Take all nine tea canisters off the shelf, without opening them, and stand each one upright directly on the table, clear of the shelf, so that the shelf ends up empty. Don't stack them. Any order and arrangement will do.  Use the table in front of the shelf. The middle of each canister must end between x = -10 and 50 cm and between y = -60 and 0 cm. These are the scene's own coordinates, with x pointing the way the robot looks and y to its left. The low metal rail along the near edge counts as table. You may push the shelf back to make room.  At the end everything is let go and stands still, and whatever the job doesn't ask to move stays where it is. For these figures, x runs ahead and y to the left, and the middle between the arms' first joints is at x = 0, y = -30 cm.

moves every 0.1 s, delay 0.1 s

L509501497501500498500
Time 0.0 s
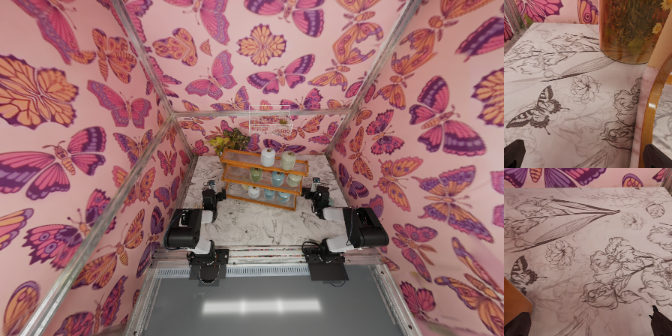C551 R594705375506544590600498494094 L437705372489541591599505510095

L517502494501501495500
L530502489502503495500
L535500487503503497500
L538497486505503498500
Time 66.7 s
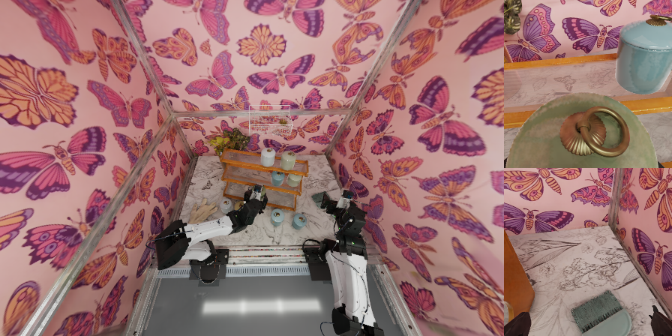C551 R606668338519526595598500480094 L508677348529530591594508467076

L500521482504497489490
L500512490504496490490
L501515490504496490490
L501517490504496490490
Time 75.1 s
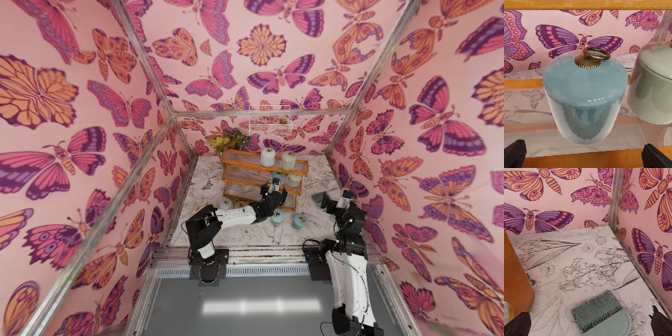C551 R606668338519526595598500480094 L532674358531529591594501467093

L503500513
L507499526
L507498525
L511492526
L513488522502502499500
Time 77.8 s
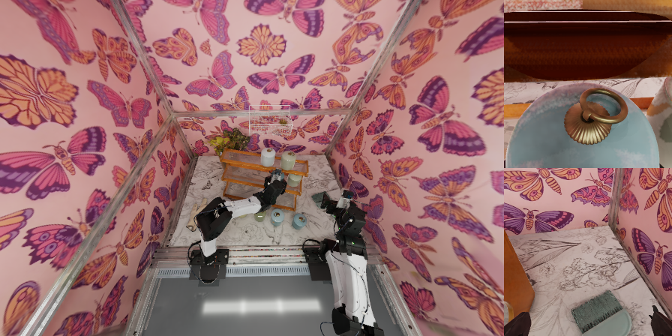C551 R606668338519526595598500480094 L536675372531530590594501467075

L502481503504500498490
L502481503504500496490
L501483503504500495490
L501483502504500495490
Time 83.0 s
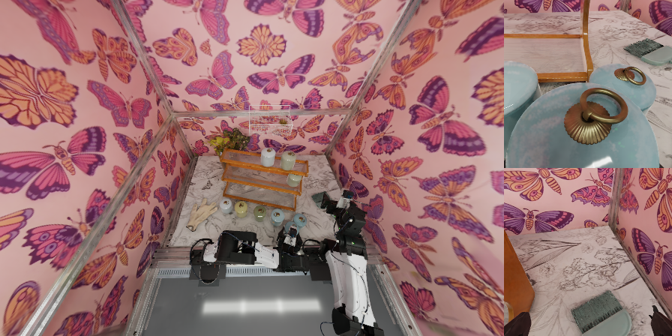C551 R606668338519526595598500480094 L552707307535530589593497465075

L485522500502497505490
L485520500503497506490
L485518500503498506490
L485518500503498506490
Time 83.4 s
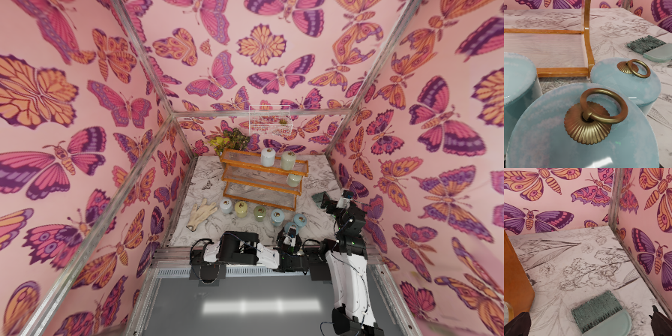C551 R606668338519526595598500480094 L552710307534531589594496465075

L485517500503498506490
L486516499503498506490
L486515499503498506490
L486514499503498506490
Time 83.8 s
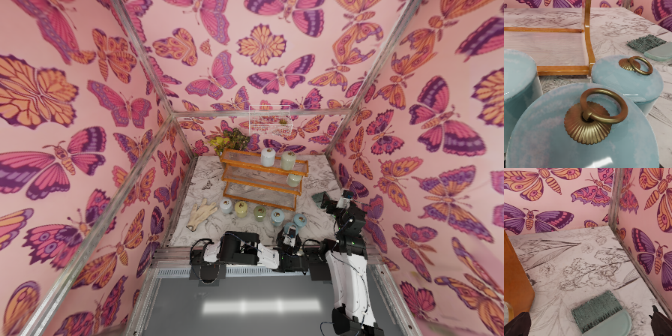C551 R606668338519526595598500480094 L551711307534531589594496465075

L486514500503498506490
L486514500503498506490
L486514499503498507490
L486514500503498507490
L486514500503498507490
L486514500503498507490
L486514499503498507490
L486514500503498507490
L486514499503498507490
L486518500503498507490
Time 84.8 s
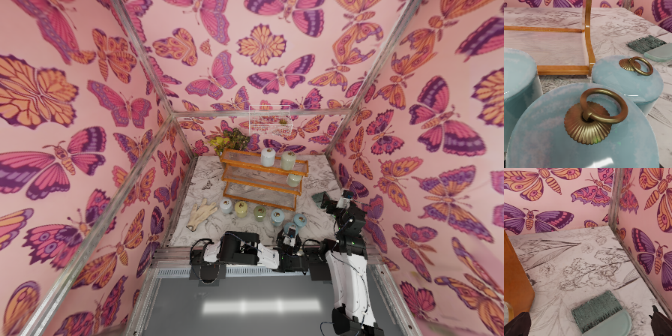C551 R606668338519526595598500480094 L551711307534531589594495466075

L486523500503498507490
L486523499503498507490
L486519499503498507490
L493505500503499506490
L501494500503501506490
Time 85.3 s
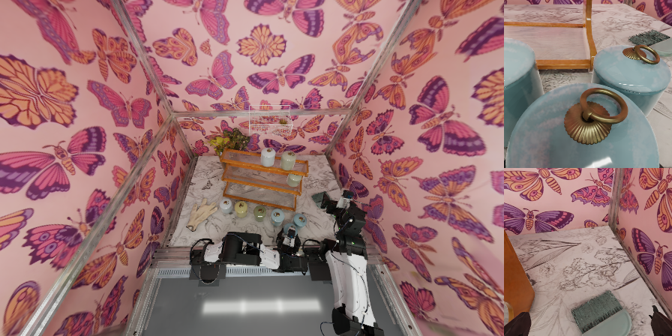C551 R606668338519526595598500480094 L551714307534531589594496466075

L501494499503501506520
L499496499503500505520
L495499499503500505516
L490504500503499507500
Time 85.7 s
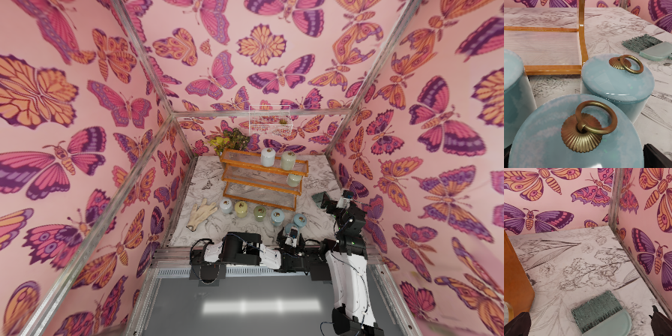C551 R606668338519526595598500480094 L554711306535530589593495465093

L489505500502499507500
L488506500502499507500
L487501495503500507500
L485496490503501507500
L480480483505502506500
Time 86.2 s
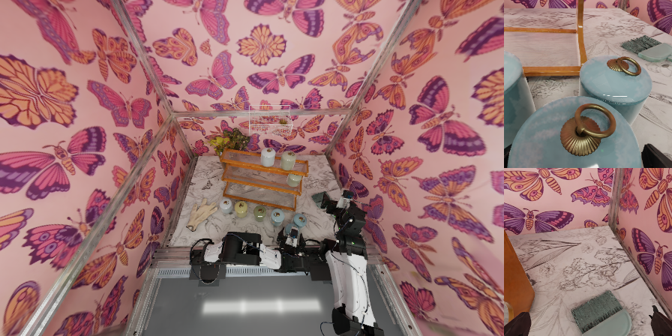C551 R606668338519526595598500480094 L554710306536530589593495464093

L476467476506504506500
L478460496506502507500
L483459519506499509500
L487468543505496512500
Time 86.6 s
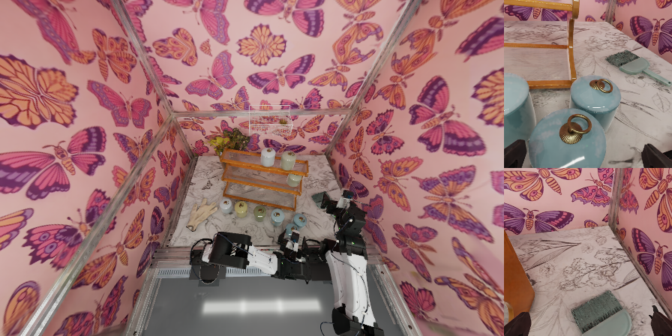C551 R606668338519526595598500480094 L554696300542526587591490460093

L491476556504495513500
L497483551502496512500
L501486542501499510500
L503489533500500509500
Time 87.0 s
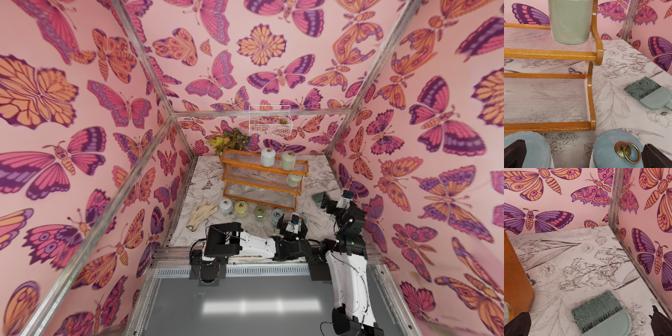C551 R606668338519526595598500480094 L552685318533524591594495468093

L504491533500500508500
L504491535500500507500
L504494536500499508500
L505500537500499508500
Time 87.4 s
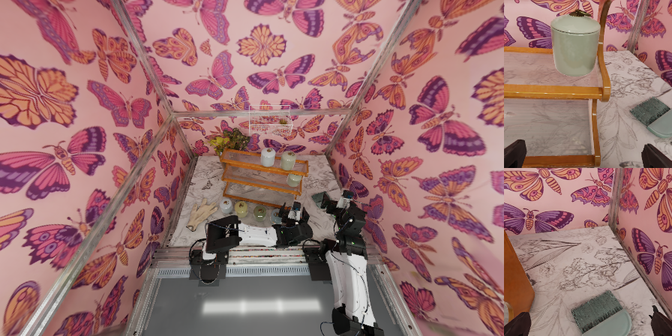C551 R606668338519526595598500480094 L554677331529523593596494471093

L507504537500499509500
L508512535500499510500
L506521522499500511500
L505522518498501511500
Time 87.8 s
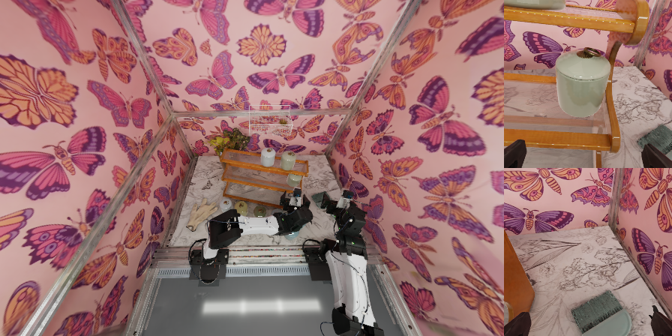C551 R606668338519526595598500480094 L556670344525520595597493476093

L505521516498501510500
L505519519498501509500
L503520519498500509500
L503522514498501509500
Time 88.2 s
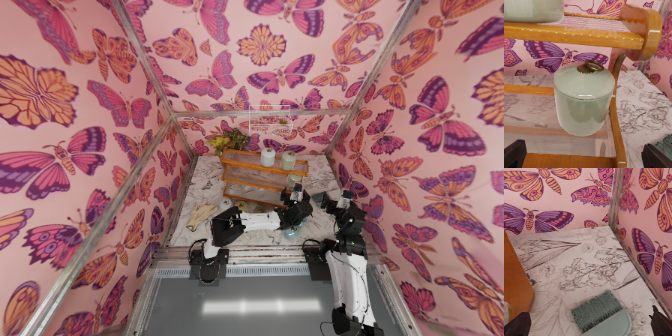C551 R606668338519526595598500480094 L557668350524519595597495477093

L504523510498501508500
L504524505498502508500
L504524506497501508500
L504524507497501508500
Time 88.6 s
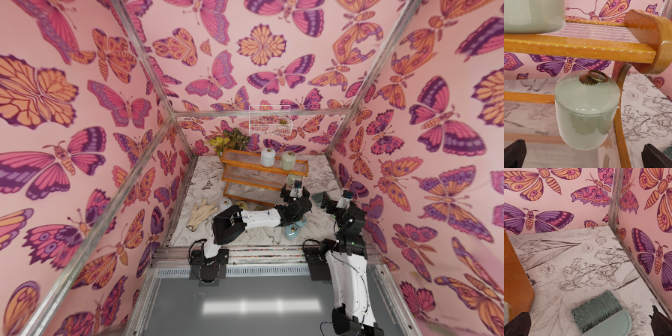C551 R606668338519526595598500480094 L557667353523518596597495478093

L504524508497501508500
L502525509497501508500
L502526506497501509500
L503526504497501508500
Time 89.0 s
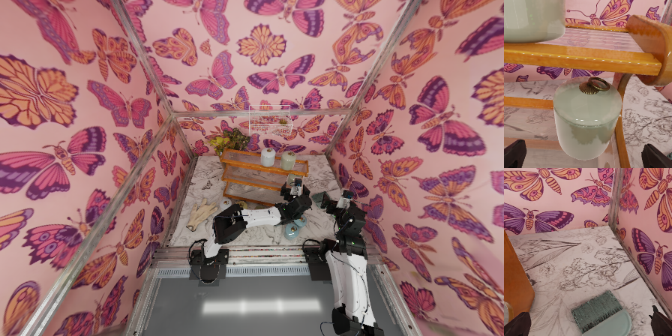C551 R606668338519526595598500480094 L557667356522518596598495478093

L503526501497502508500
L503526500497502508500
L503526500497502508500
L502527500497502508500
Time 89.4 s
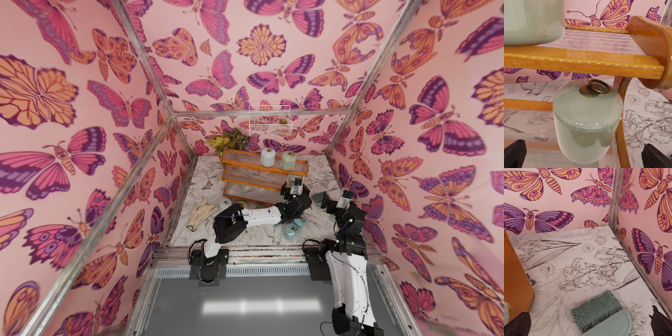C551 R606668338519526595598500480094 L557666357522517596597495478093

L502527500497501508500
L502527500496501508500
L502528500496501508500
L502528500496501508500
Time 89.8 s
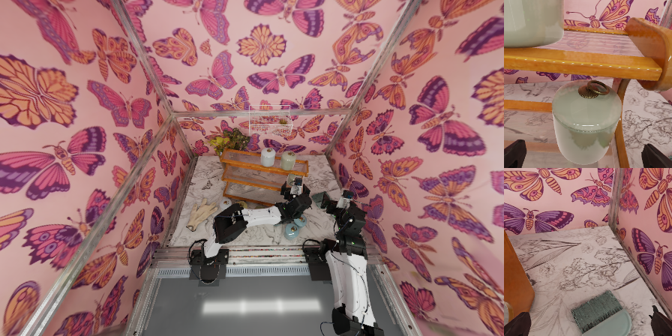C551 R606668338519526595598500480094 L557666357523517596597495478093

L501529500496501508500
L501528500496501508500
L501528500496501508500
L501529500496501508500
L500500500500500500500
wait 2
L499506500
L498508499499500504500
L498509499499500504500
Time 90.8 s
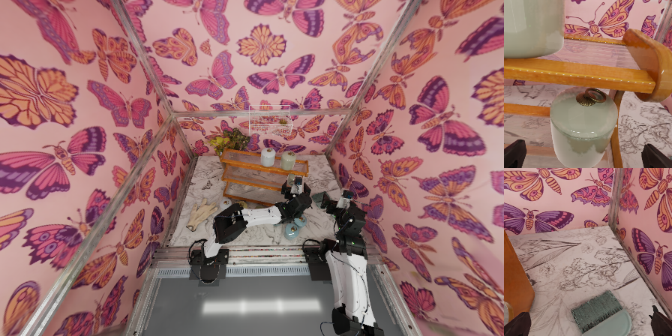C551 R606668338519526595598500480094 L558664357523515596597492478093

L498509499499500504500
L499507500499500503500
L499503500499500501500
L500501500500500500500
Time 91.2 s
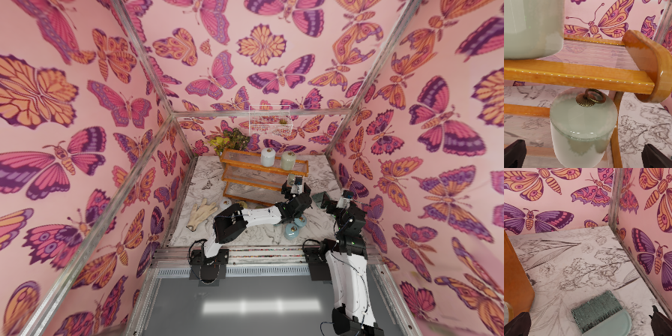C551 R606668338519526595598500480094 L558664357523515596597492478093

hold
L499502500
L499504500
L499505500
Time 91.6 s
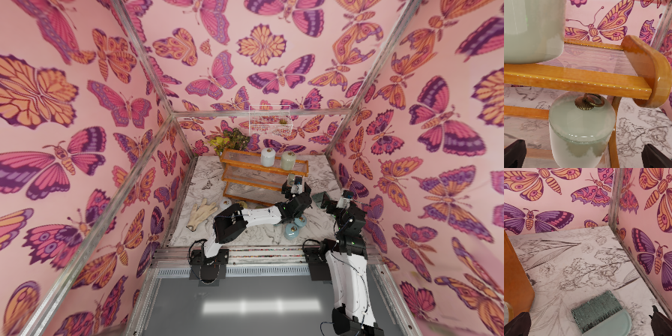C551 R606668338519526595598500480094 L558663357523513596597490478093

L499505500499500503500
L499506499499500503500
L499506500499500503500
L499506500499500503500
L499506499499500503500
L499506499499500503500
L499506500499500503500
L499506500499500503500
L499506499498500503500
L499506500498500503500
L498507500498500503500
L498509499498500504500
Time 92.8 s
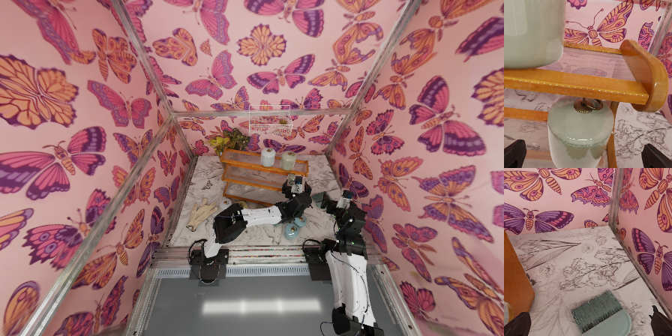C551 R606668338519526595598500480094 L559662357524513596597490478093

L498510499498500504500
L498517499498500508500
L498523499497501511500
L498527499497501514500
L498529499496501514500
L498531499496501513500
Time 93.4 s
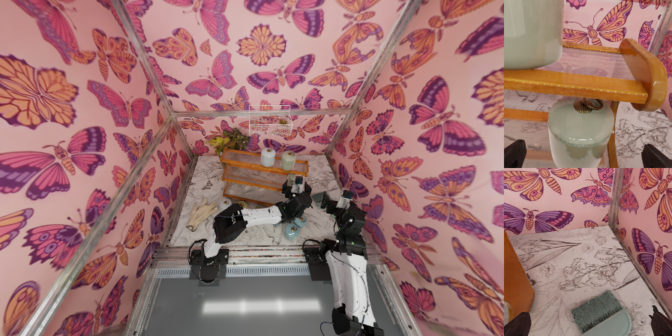C551 R606668338519526595598500480094 L559662357523513596597492477093

L498533499495501511500
L498534499495501510500
L498537499494501510500
L499539499494501509500
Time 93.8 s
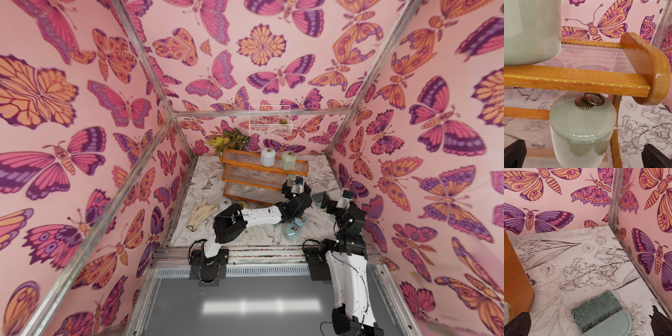C551 R606668338519526595598500480094 L558663357523515596597495477093

L499539499494501509500
L499538499494501509500
L499538499495501509500
L499537499495501509500
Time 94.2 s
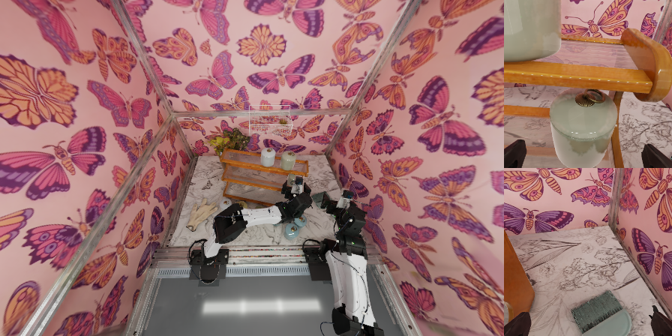C551 R606668338519526595598500480094 L558664357523516596597495477093

L499536499495501509500
L499535499495501508500
L499535499495501508500
L499535499495501508500
L499535499495501509500
L499535500495501509500
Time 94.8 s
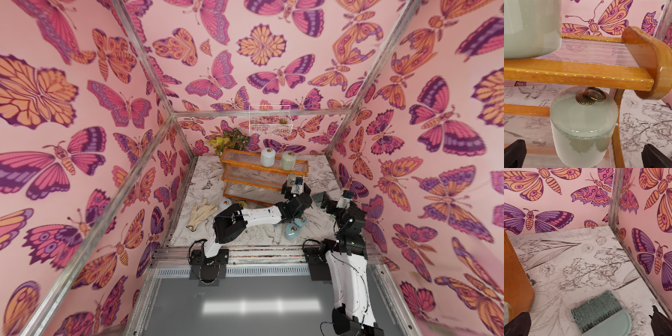C551 R606668338519526595598500480094 L558665357523516596597495477093

L500531500496501508500
L500526500496500506500
L499523500497500506500
L499522499497500506500
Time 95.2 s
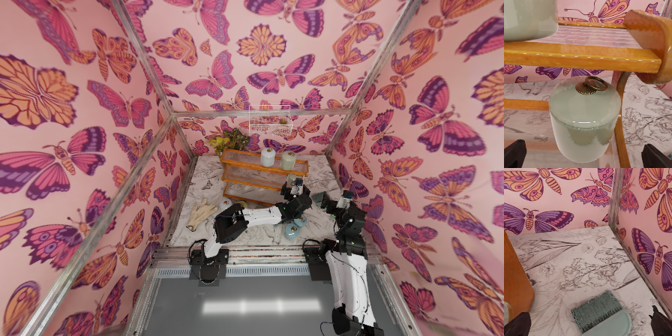C551 R606668338519526595598500480094 L558668357523518596597497477093

L499521499497500505500
L499521500497500505500
L499521500497500505500
L499521500497500505500
L500521499497500506500
L499520500497500506500
L499520500498500505500
L500519500498500505500
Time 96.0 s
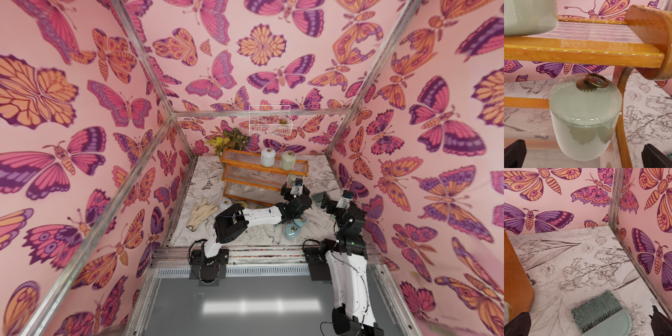C551 R606668338519526595598500480094 L558668357523519596597498477093

L500519500498500505500
L500519500498500505500
L500519500498500505500
L500519500498500505500
L499517500498500504500
L499512499498500503500
